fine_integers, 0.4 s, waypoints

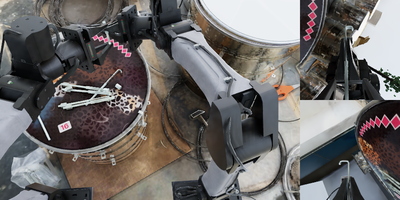R 436 45 572, 27 92 -30, -51 -13 -85, 6. L 384 40 610, 70 -65 -31, 50 12 86, 44. Camera 35 -46 1038, 37 -3 -93, -6 -100 1
43605,4502,57214,-17477,6910,1287,563,38435,4010,60998,15334,11168,2625,4388

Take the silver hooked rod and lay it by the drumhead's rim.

43095,3460,56939,-18443,6441,678,0,35408,7497,62626,15373,11284,2579,4410
